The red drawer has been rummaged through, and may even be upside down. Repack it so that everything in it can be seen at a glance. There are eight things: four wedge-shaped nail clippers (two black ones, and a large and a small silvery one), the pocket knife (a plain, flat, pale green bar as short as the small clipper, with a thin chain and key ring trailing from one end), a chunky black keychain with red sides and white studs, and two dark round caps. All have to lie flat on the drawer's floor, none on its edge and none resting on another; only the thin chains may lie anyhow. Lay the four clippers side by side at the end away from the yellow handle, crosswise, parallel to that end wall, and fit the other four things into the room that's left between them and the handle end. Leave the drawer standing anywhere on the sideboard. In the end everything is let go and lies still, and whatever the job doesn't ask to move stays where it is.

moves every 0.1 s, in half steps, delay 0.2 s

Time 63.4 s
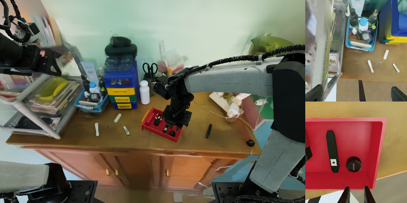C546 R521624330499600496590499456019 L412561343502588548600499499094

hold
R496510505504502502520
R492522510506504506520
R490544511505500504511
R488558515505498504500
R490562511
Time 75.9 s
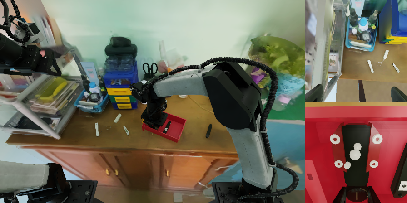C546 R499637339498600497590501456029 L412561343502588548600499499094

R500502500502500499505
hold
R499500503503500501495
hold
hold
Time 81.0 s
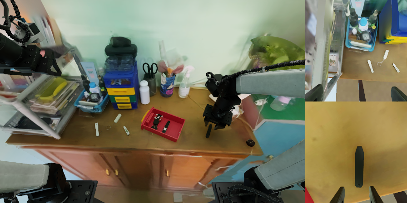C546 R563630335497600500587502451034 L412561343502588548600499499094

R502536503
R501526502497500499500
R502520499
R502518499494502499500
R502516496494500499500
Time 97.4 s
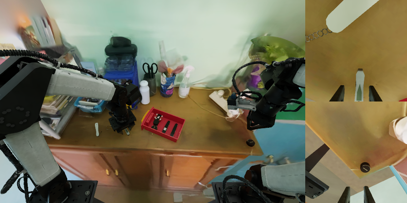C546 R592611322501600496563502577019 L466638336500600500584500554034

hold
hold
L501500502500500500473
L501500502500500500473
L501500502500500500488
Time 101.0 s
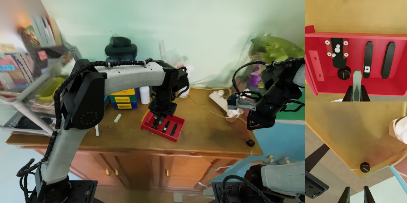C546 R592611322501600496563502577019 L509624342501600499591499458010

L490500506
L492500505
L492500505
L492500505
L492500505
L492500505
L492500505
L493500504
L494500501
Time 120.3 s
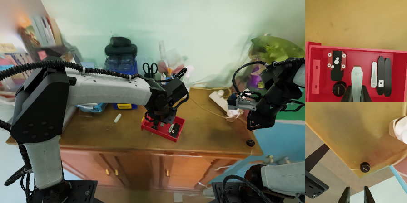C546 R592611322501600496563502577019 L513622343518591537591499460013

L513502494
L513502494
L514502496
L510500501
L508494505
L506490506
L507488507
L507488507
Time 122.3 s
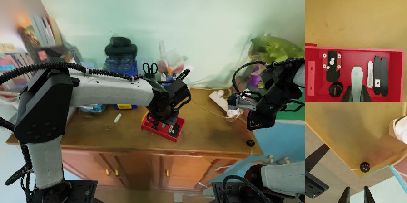C546 R592611322501600496563502577019 L515623342518591537590499457013

L502550527503488493500
L497554518502490496500
L489550512502492499500
L482548509500492500500
L481540507500492500500
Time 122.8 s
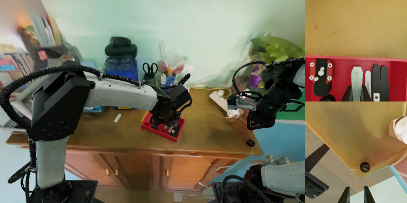C546 R592611322501600496563502577019 L518630344520590538591498458013

L481532507501492502500
L487524501499496503500
L491520496500500504500
L492520491
L493518493499500503500
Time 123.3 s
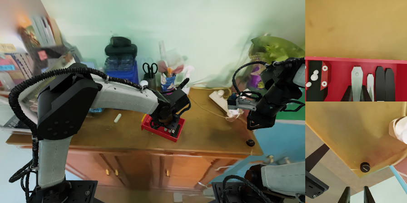C546 R592611322501600496563502577019 L517634344520590538591498458013

L496516486499502503500
L500516481499504503500
L502516477
L504516476499506503500
L502516480
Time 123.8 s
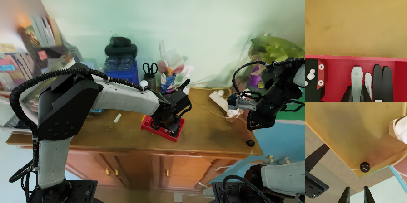C546 R592611322501600496563502577019 L518634343520590538590498457013

L498516485
L495516489
L492516491
L491516494
L491516494
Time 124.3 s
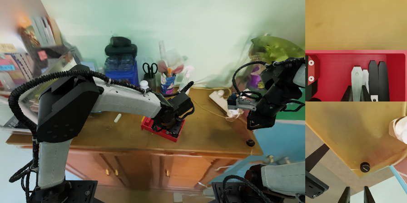C546 R592611322501600496563502577019 L520634340521590537589498454013

L491516494
L491516494
L491516494
L490516495
L491512496
L492510498
L491510496
L491510496
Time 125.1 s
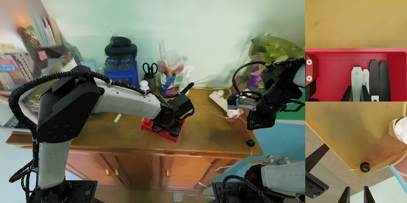C546 R592611322501600496563502577019 L520635340521590538589498454013

L491510496
L491510496
L491510496
L491510496
L491508496
L491508496
L492508495
L492502495498500504514
L492498495498500504508
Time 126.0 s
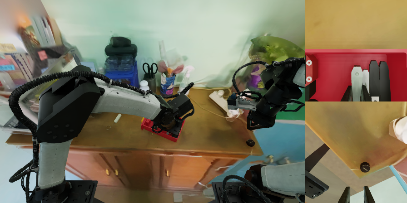C546 R592611322501600496563502577019 L520635340521590538589498454013

L491498494
L493498493
L493500493
L493498493
L493500493
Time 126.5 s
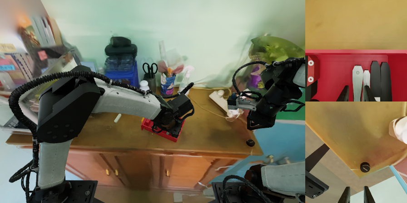C546 R592611322501600496563502577019 L520635341521590539589499455021

L493498493
L493498493
L493498493
L493500493
L493500493
L493500493
L493498493
L493500493
L494472490
L494446487494502499500
L489404493500498500500
L486364500504492500500
L463354520516490488500
L438358536526488477500
L388404532523490476500
L362448532520490478500
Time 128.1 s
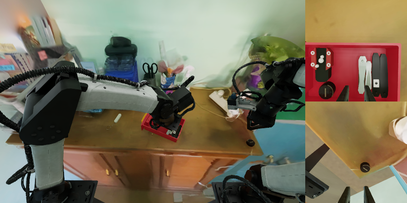C546 R592611322501600496563502577019 L515624339519590539590500456021

L357472535519494481500
L369476532521498480500
L379468533524502478500
L380466535527504479500
L382464541530504479500
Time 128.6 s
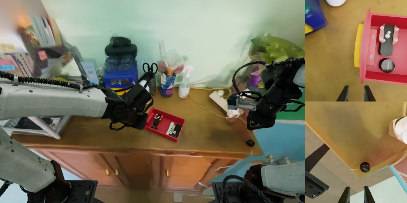C546 R592611322501600496563502577019 L481623339516588544594500465021

L379466544533504482500
L414482544532506487500
L445498541531510490500
L487504532524514492500
L504502526519512493500
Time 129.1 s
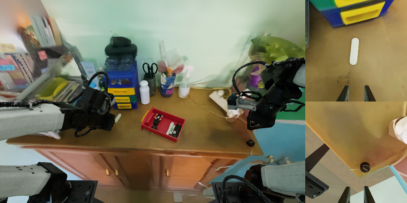C546 R592611322501600496563502577019 L450627341516584551596499473021

L515486531517510494500
L517476532516506492500
L516470533518504491500
L514468529516504492500
L514470527516504492500
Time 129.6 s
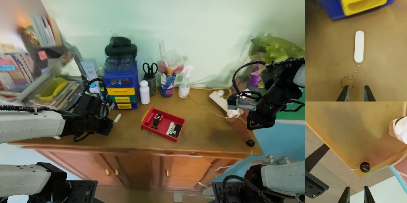C546 R592611322501600496563502577019 L448632341517584552595500468021

L513472525514504492500
L513472525514504492500
L513472525514504492500
L511472526514502492500
L511472526515502493500
L511472526515502493500
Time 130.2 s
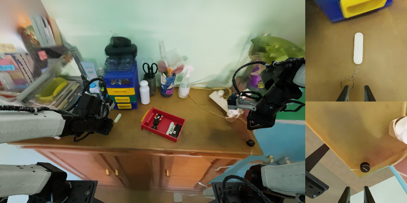C546 R592611322501600496563502577019 L448632341518583553595500468021

L511472526515502493500
L510472524515502493500
L510472524514502492500
L509474522512502493500
L507476519510502494500
L507476519510502494500
L507476519510502494500
L509476518510502494500
L507476519510502494500
L507476519510502494500
L507476519511502495500
L507478519511502495500
L507476519510502494500
L507476519510502494500
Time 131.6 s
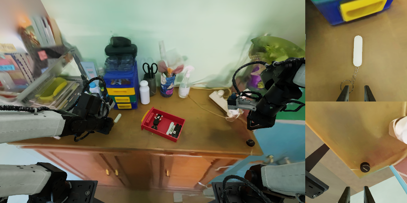C546 R592611322501600496563502577019 L449631342519582554595499467021

L507478519510502494500
L507478519510502496500
L507478519510502496500
L506478517508500495500
L506478517508500495500
L508478516508500495500
L506478517508500495500
L506478517508500495500
L506478517508500495500
L506478517508500495500
L506478517508500495500
L508478516508500495500
L508478516508502495500
L508480516510502496500
L507480515510500496500
L507480515508500497500
L505482511508500497500
L505482511506500499500
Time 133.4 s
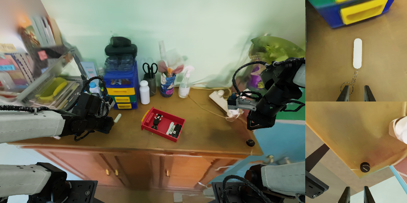C546 R592611322501600496563502577019 L449630343520581555594499467021

L505484511506500499500
L505484511506500499500
L505482511506500499500
L505482511506500499500
L505484511506500499500
L505484511506500499500
L505484511506500499500
L505482511506500499500
L505482511506500499500
L505484511506500499500
L509490522508502497514
L511496533508502497514
L518510548508502497508
L519522557506502499500
L519520554508502497500
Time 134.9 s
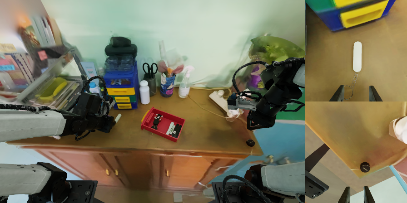C546 R592611322501600496563502577019 L450631345520580556594499467034

L519514549510502496500
L515504540511502495500
L513500532508500495500
L510496524507500496500
L507494519
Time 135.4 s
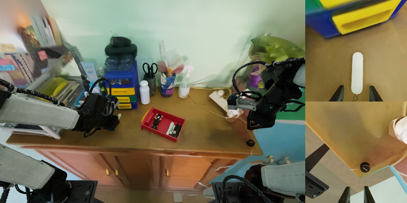C546 R592611322501600496563502577019 L452637351520580556594499467035

L507494515
L506496513
L505498511
L505498511
L505498511
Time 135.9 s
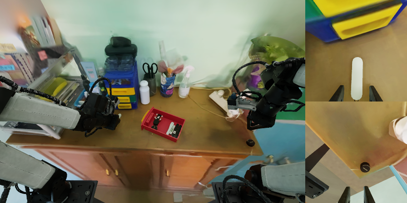C546 R592611322501600496563502577019 L452637352521579557594499467035

L505498511
L505498511
L504498510
L504498510
L503498508
L503498508
L503498505
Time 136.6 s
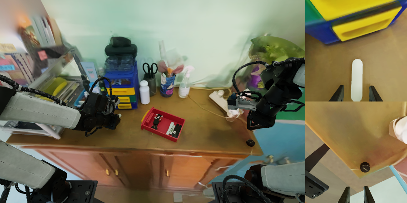C546 R592611322501600496563502577019 L452637353521579558594499467035

L503500505
L503500505
L503500505
L503500505
L503500505
L503500505
L503498505
L502498503
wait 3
L500500500500500500474
L500500500500500500474
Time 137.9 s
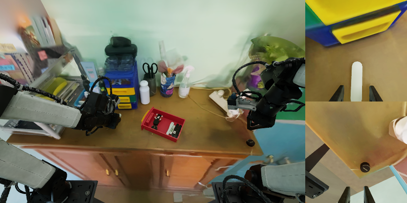C546 R592611322501600496563502577019 L453636353521579558594499467035

L500500500500500500487
L500500500500500500495
L500500500500500500495
hold
L500500500500500500505
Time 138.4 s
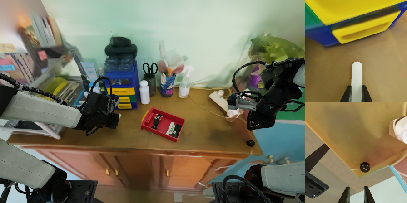C546 R592611322501600496563502577019 L453636353521579558594499467014

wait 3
L492494484497500502500
L486488466495500503500
L475464438490502504500
L466448411487502506500
L479436405489500512500
L495438409487498517500
L559468440489498516500
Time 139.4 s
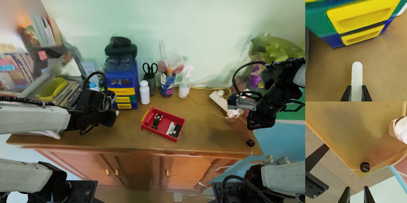C546 R592611322501600496563502577019 L452625350523575562594498466014

L610478481495498510500
L632496493494496509500
L625504493490492511500
L623496497494490509500
L625490500497492507500
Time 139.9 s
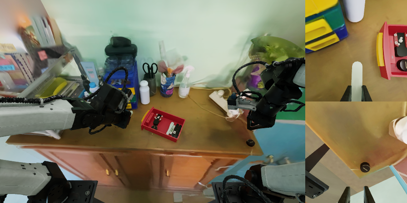C546 R592611322501600496563502577019 L474618343527578557590500457014

L629488502499494503500
L630488504499496503500
L594512503499494503500
L557536500500494504500
L506554494499492510500
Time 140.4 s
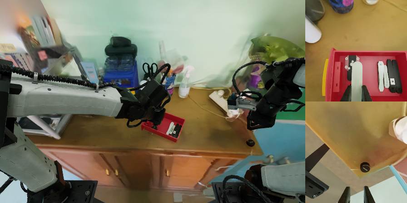C546 R592611322501600496563502577019 L507614344532578554589496454014

L491548496499492510500
L489526497503494505500
L489514497505494504500
L488514496504496507500
L484516493503496508500
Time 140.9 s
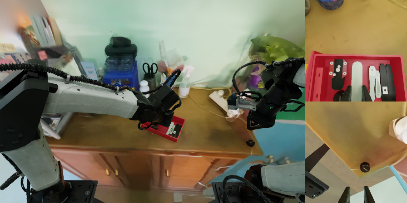C546 R592611322501600496563502577019 L512620344530579553589496455014

L483518492503496508500
L483518492503496508500
L483518492503496508500
L481518493502496511500
L481518493502496511500
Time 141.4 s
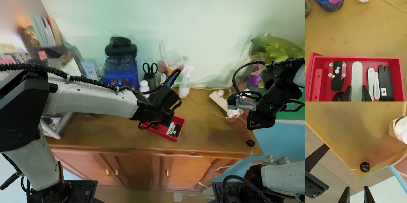C546 R592611322501600496563502577019 L513620345531579553589495455014

L484516493501496509500
L486516492501496509500
L486516492500498507500
L486516492500498507500
L486516492500498507500
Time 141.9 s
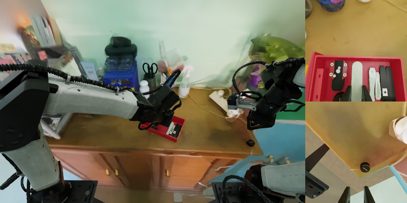C546 R592611322501600496563502577019 L512620345530578554590496456014

L486516492500498507500
L486514492500498507500
L486514492500498507500
L490512495500498507500
L490510495501498506500
L490508495501498506500
L490510495501498506500
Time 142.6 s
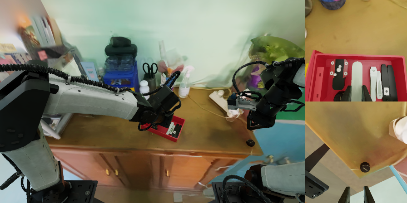C546 R592611322501600496563502577019 L512621344529579554590497456014

L491510496
L491510496
L494518494
L497526495
L500542496
L503554498501500502500
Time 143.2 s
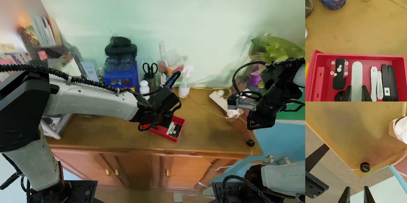C546 R592611322501600496563502577019 L512621344529579555590498456014

L504558500
L507554503
L510540505
L510530505
L507522503
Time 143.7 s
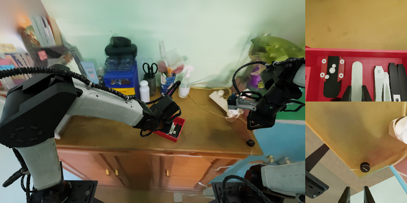C546 R592611322501600496563502577019 L512632344527580554590499456014

L503518501
L499514498
L498512497
L496510498
L495510496
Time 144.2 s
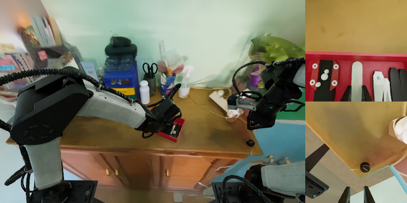C546 R592611322501600496563502577019 L514634345529578555590497456014

L495510496
L493510497
L493510497
L495510496
L495510496
L493510497
L495510496
L495510496
L495510496
L493510497
L495508496
L495508496
L495508496
L495508496
L492510495
L489514493
L489514493
L492510495
L496504498
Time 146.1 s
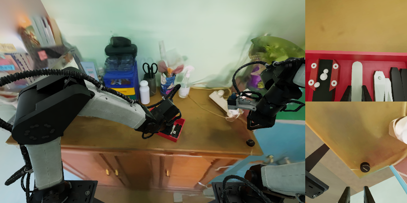C546 R592611322501600496563502577019 L513636345529579555590498456014

L496504498
L496504498
L496504498
L496504498
L496504498
L496504498
L496504498
L496504498
L496504498
L496504498
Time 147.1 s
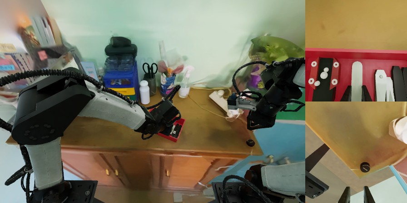C546 R592611322501600496563502577019 L513636345529578555590498456014

L496504498
L496504498499500503514
L496506498499500503507
L496504498
L496504498
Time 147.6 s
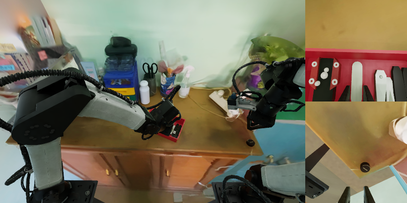C546 R592611322501600496563502577019 L513636345528578556590498456021

L498504497
L498504497
L498506497
L498504497
L498504497
L498504497
L498504497
L498504497
L498504497
L498504497
L498504497
L498504497
L498504497
L498504497
L498504497
L499504498
R519514493500494500532 L499478498
R541526486500488500532 L502452499499500498500
R565558483502482499517 L497420495493502500500
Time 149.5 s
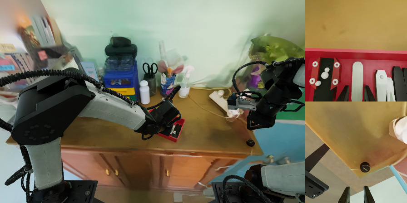C546 R592611322501600496563502577026 L513636345528578556590499457021

R577584487506474499500 L494388494487502498500
R553584495506476499500 L472362489485506498500
R528570504504478500500 L454346486485506495500
R510540515506484499500 L400380475485506498500
R506522517505488497500 L356422469484506501500
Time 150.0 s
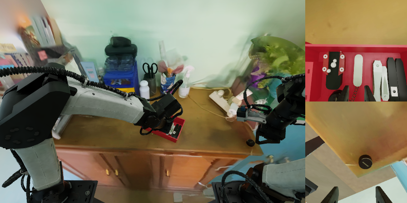C546 R603622316500600494560504580050 L510627341525584549589500455021

R503514512503492498500 L330458462483504503500
R501514506 L328478459484506508500
R499514503 L345472462488508503500
R498514501 L352466467491508501500
R498514501 L364464471493510500500
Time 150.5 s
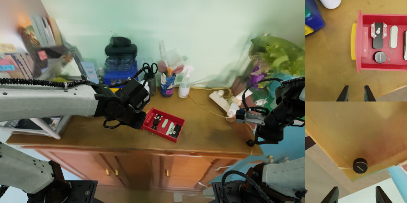C546 R604625318502600498557501582050 L481617335520589540590499457021

R497514499 L378464475494512499500
R497510499 L411470482497512499500
R498508501 L438474487502514499500
R498506501 L473478491503514498500
R498508501 L491482494504512495500
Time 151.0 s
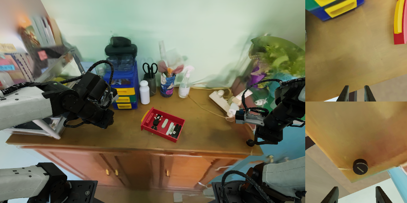C546 R604625318502600497556501583050 L454612332516592536591500460021

R498508501 L501482497506508494500
R498508501 L501480502507506493500
R498506501 L501480502507504493500
R497508499 L501480502507504493500
R497506499 L501480502506502491500
